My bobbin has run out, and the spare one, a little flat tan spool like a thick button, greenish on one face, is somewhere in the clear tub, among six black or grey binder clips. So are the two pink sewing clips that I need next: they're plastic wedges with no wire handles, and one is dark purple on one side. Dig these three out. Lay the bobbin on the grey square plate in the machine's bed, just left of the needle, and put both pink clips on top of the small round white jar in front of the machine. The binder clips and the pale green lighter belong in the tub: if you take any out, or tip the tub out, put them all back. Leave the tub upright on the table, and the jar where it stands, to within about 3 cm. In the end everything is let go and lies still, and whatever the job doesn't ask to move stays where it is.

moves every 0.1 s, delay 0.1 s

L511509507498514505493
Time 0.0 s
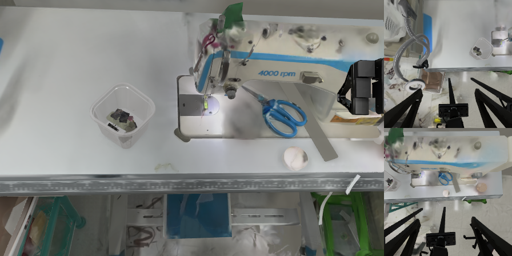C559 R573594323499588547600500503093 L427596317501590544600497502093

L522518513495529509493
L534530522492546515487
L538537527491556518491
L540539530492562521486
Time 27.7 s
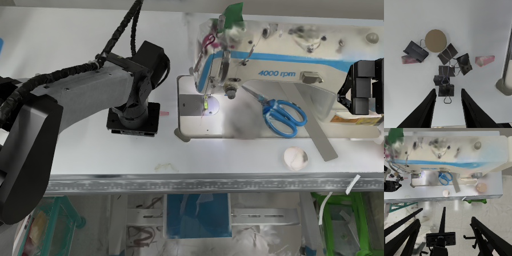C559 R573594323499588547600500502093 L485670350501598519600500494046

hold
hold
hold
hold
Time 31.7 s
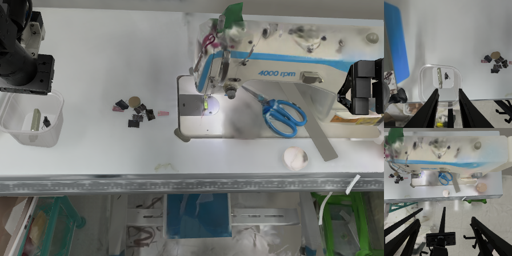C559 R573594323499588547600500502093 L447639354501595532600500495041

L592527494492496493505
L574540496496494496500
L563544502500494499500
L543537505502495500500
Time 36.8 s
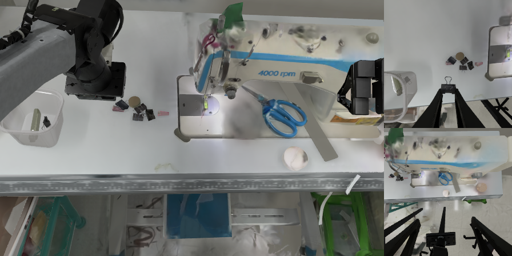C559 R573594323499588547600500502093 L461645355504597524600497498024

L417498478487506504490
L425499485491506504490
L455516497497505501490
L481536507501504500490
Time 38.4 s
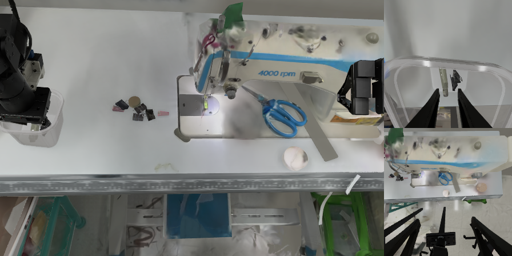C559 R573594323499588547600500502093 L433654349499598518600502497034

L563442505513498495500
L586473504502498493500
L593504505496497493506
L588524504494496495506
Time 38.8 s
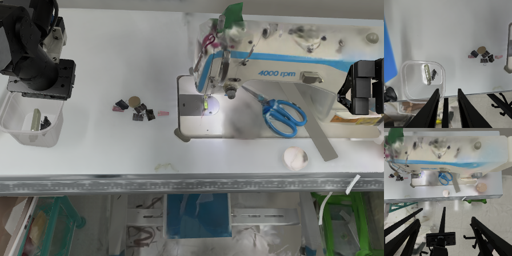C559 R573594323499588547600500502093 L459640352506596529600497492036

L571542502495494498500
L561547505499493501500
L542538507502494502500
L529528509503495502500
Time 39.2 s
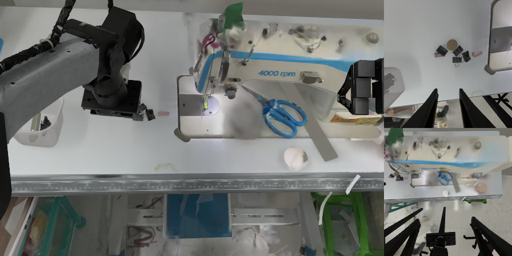C559 R573594323499588547600500502093 L481657349504598519600497492039

L516514509503496501500
L509506509504496500500
L505499510504497500500
L504495509505498499500
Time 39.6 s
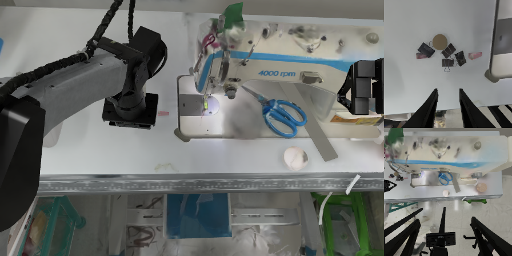C559 R573594323499588547600500502093 L485662349503598518600499493039

L502495508504498499500
L502496507504498500500
L502496506503498500500
L502496506503498500500
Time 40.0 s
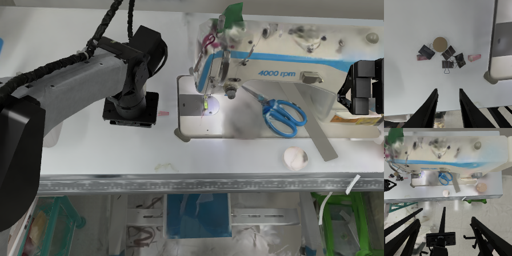C559 R573594323499588547600500502093 L485662350502598519600499494039

L502496505503499499500
L502497505
L502498503
L501498501
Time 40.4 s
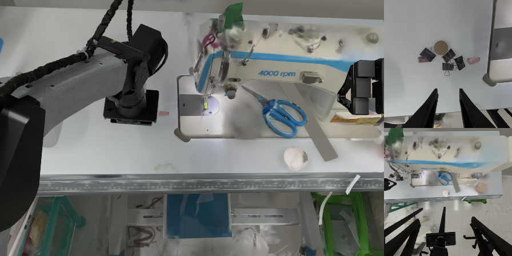C559 R573594323499588547600500502093 L485661352503598522600498495039

hold
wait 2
L499509508499500501500
L498519517498500502500
L497526515496500503500
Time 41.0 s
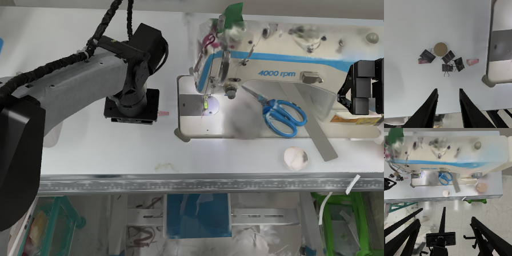C559 R573594323499588547600500502093 L486661354503597523600498495039

L495531504494501503500
L492524496494501503500
L492514497496500502500
L493509498497500502500
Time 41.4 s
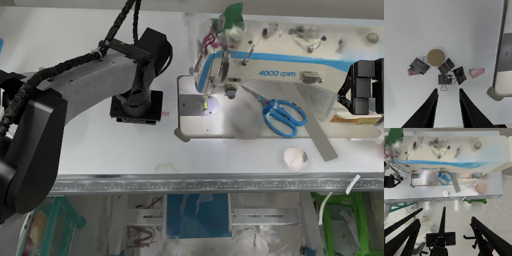C559 R573594323499588547600500502093 L486668355501598520600500495039

L493509498497500502500
L493509498497500502500
L494509498497500501500
L494508498497500501500
L494507498
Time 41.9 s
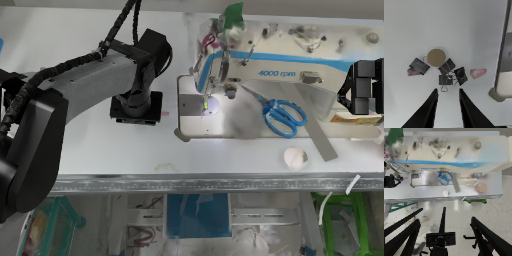C559 R573594323499588547600500502093 L486669355501598519600500496039

L496504498
L499501498
L501500498
hold
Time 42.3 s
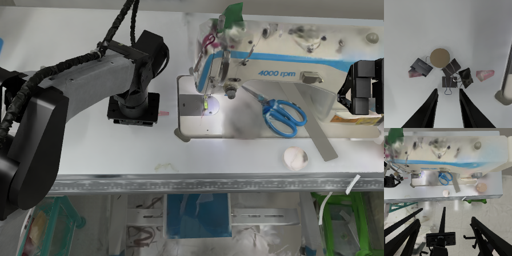C559 R573594323499588547600500502093 L484670355500599517600501495039

hold
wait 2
L502499504
L502498508501500499500
L502499511502500499500
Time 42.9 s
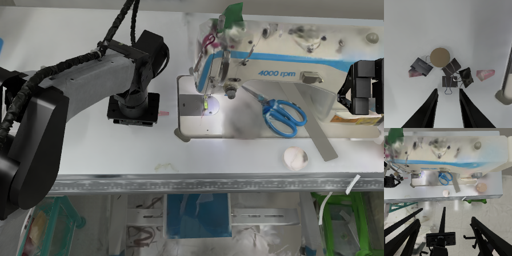C559 R573594323499588547600500502093 L485670356500599517600501495039

L500501510
L499502507
L498502505
L498501503
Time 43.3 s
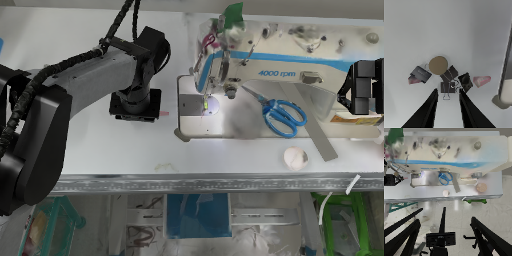C559 R573594323499588547600500502093 L485670358500598518600501495039

L499499502
L499499502
hold
hold
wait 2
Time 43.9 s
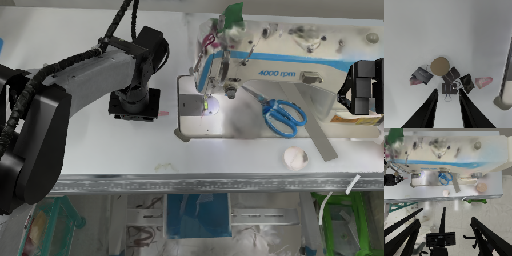C559 R573594323499588547600500502093 L485670359500598518600501495039

hold
hold
L501500500501499499476
L501500500501499500476
L501500501501499500487
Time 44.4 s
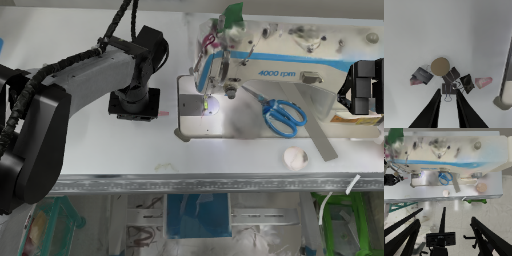C559 R573594323499588547600500502093 L485670359501598519600500495024

L500500500500500500492
L500500500500500500492
L500500500500500500493
L502470504507500497477
L503440508513500494490
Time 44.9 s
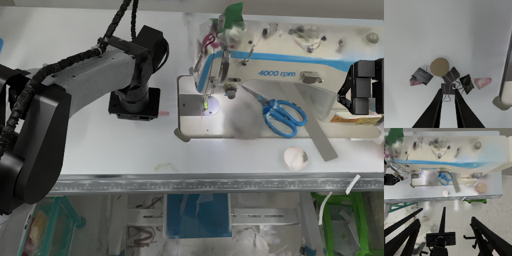C559 R573594323499588547600500502093 L485670359501598519600500495024

L490422506515500493490
L478412503515501492490
L445433488505500496490
L419462473494500500490
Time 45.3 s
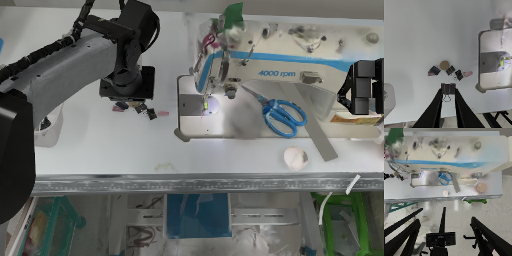C559 R573594323499588547600500502093 L480646362508594534600493496024

L404489465485500504490
L403501463481501505490
L413503469483502505490
L420502474485503504490
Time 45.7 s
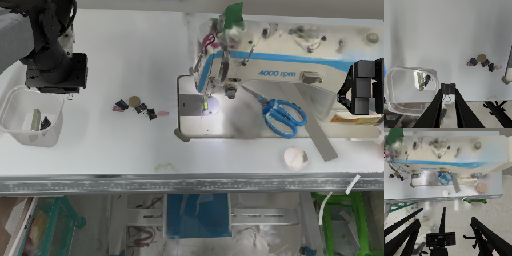C559 R573594323499588547600500502093 L445645355501598520600498505024

L449519486491503502490
L474537498496504501490
L497552495495504500490
L508557490493504499490
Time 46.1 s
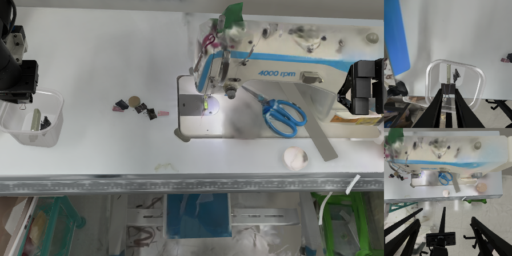C559 R573594323499588547600500502093 L430654352499599512600500507024

L507541493496503499490
L506524499
L504511503
L504507503
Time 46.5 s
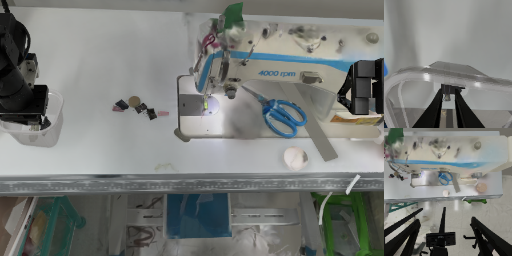C559 R573594323499588547600500502093 L431664350499600509600500506024

L505505499500502499514
L505504496498502499511
L505474500506502500509
L505444506515501500500
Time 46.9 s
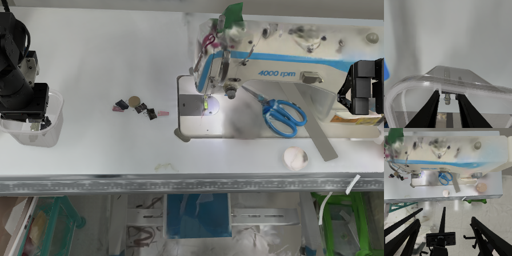C559 R573594323499588547600500502093 L431664351499599511600500506034

L514426506520496499500
L522416504523492497500
L552441507515481490500
L576471512505472484500
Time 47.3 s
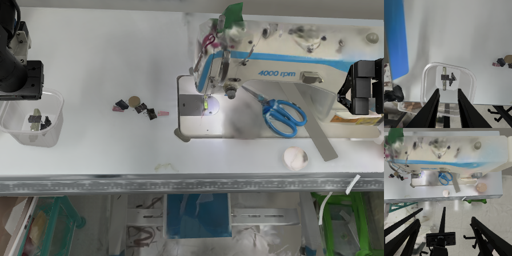C559 R573594323499588547600500502093 L436641355499594533599497511034

L588496517499468482506
L586506518497467483506
L572518514495469491500
L561523514495471499500
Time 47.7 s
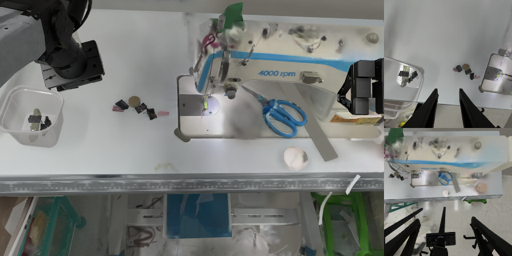C559 R573594323499588547600500502093 L467642361507594532592481534039

L548528512495475504500
L540531507494479506500
L526528502494483506500
L519523501494486506500
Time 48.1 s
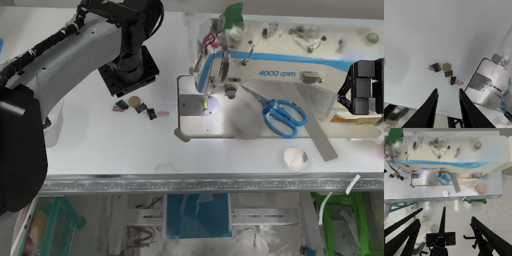C559 R573594323499588547600500502093 L486652365500596527586486550039

L510522497494489506500
L506522495494492507500
L500519492494495506500
L500514492496497506500
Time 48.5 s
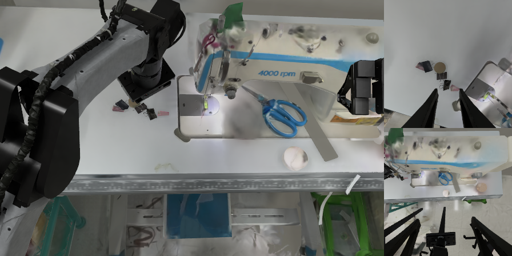C559 R573594323499588547600500502093 L490659366495597522582491557039

L498507493497498505500
L498501496499498504500
L498500497499499503500
L497501497499499503500
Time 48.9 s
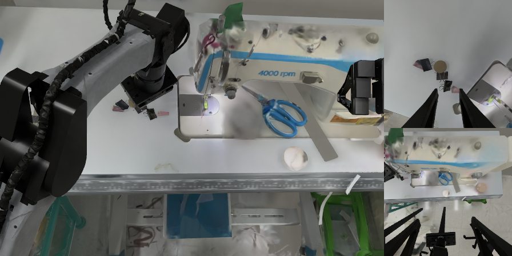C559 R573594323499588547600500502093 L490661366494598521581492558039

L497501497499499503500
L497501496499499503500
L498501497499500503500
L499501498
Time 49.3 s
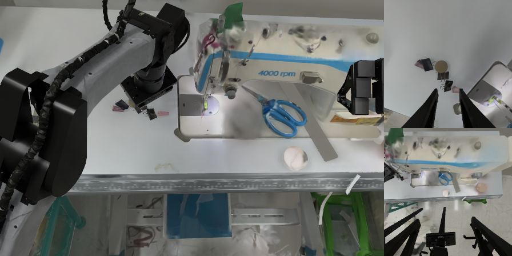C559 R573594323499588547600500502093 L490661365492598521581494559039

hold
hold
hold
hold
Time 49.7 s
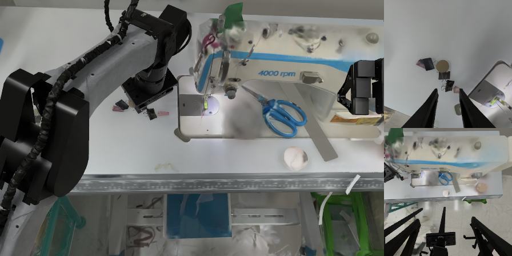C559 R573594323499588547600500502093 L489661365491598520581496559039

hold
L494510503499499501500
L487520506497498502500
L487526504496499502500
L489526502495499502500
L492516501497499501500
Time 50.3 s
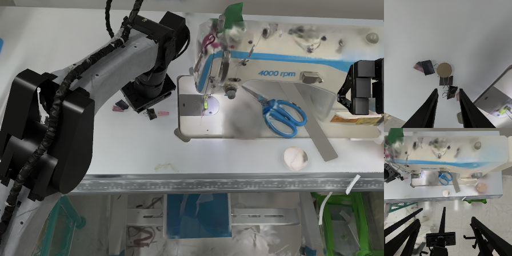C559 R573594323499588547600500502093 L487668365488598515580500560039

L496509501
L498503502
L498501502
L498501502
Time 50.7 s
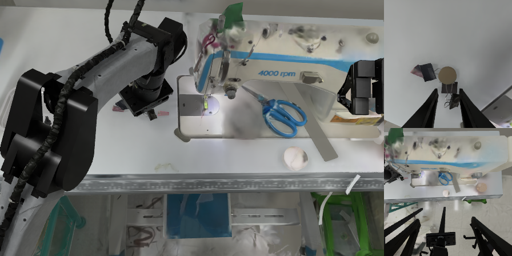C559 R573594323499588547600500502093 L487670365487598514580502560039

L498501502
L498501502
L498501502
L498501501
L498501501
L498501500
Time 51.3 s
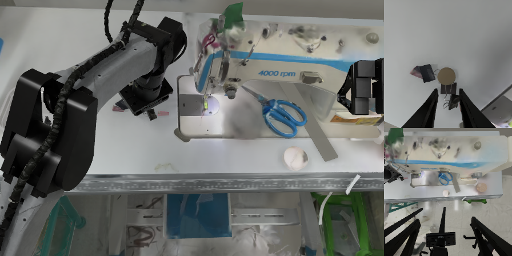C559 R573594323499588547600500502093 L487670365488598515580501560039

hold
L499501498
L500501498
hold
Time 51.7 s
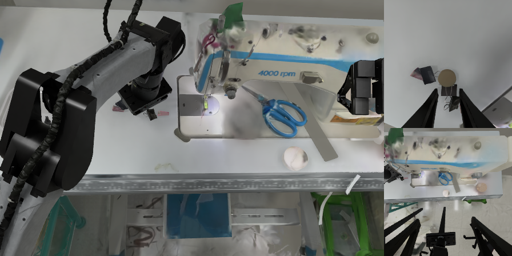C559 R573594323499588547600500502093 L486670365488598515580501560039

hold
hold
L501499499500500500476
L501499499500500500476
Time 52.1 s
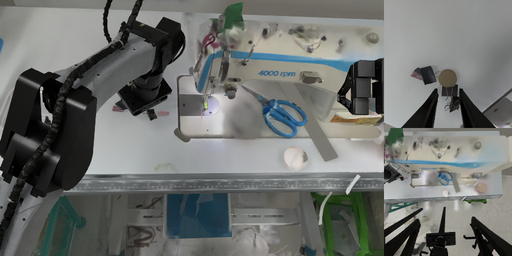C559 R573594323499588547600500502093 L486670365488598515580501560029

L501499499500500500487
L501499499500500500491
L501499499500500500491
L501499499500500500491
L503468505506501497490
L505438510513501494490
L503416512518504491490
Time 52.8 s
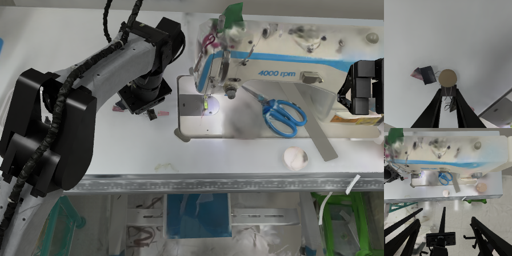C559 R573594323499588547600500502093 L486668365488598516580500560026

L501402515522507489490
L485415509519516491490
L470437503516524493490
L447469487507532498490
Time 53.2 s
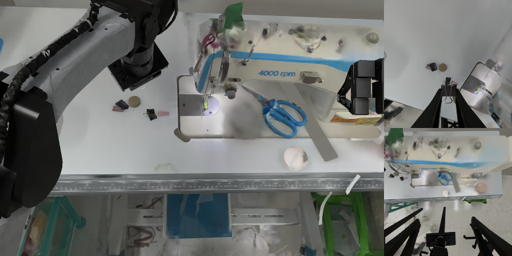C559 R573594323499588547600500502093 L482643366499595533585483549026

L435485478502537501490
L424494474494540505490
L419497473487542509490
L421500479487540511490
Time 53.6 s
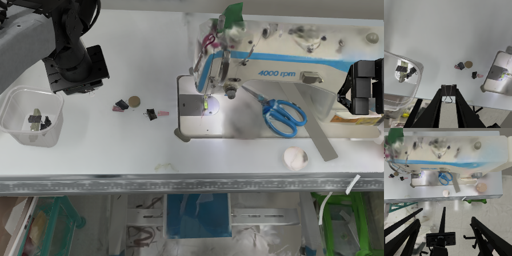C559 R573594323499588547600500502093 L454643357504597523597491524026

L424504481486537512490
L455522496494525507490
L482542508500514503490
L500554504498507500490
